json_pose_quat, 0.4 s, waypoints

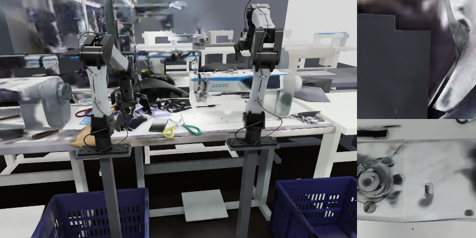R 272 -349 312, 49 0 -87, 2 -100 1, 85. L 260 233 49, 5 1 -100, 8 -100 -1, 32. Camera -914 86 510, 92 -8 -38, -9 -100 -1
{"right": {"position": [0.272, -0.349, 0.312], "rotation": [0.004, 0.968, 0.010, 0.251], "gripper": 0.085}, "left": {"position": [0.260, 0.233, 0.049], "rotation": [0.004, -0.999, -0.040, -0.024], "gripper": 0.032}}

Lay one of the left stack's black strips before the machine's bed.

{"right": {"position": [0.272, -0.349, 0.311], "rotation": [0.005, 0.967, 0.013, 0.255], "gripper": 0.086}, "left": {"position": [0.253, 0.236, 0.038], "rotation": [0.011, -0.999, -0.036, -0.007]}}
